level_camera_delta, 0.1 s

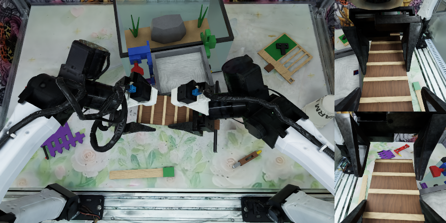R 9 596 220, -89 44 7, 5 -7 100, 72. L -45 581 216, 85 53 -5, -11 7 -99, 87. Camera 844, -1 94 34, 100 2 0

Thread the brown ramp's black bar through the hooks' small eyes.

R500500500500500500459 L505511508501497502501
